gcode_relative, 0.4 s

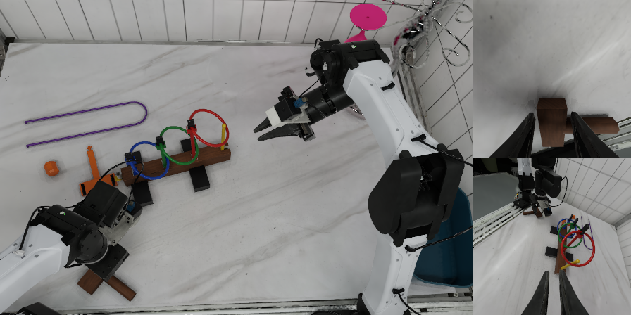R 347 -89 217, -26 84 -47, 89 40 23, 16. L 152 225 29, 1 -1 -100, -59 -81 0, 48. Camera 0 11 849, 42 -7 -90, -3 -100 6

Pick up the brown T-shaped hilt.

T1 G91 G1 X0.0 Y0.0 Z0.0 A0.0 B0.0 C0.0 S15.7
T2 G91 G1 X-0.5 Y-0.5 Z-0.6 A0.0 B0.0 C0.0 S48.5
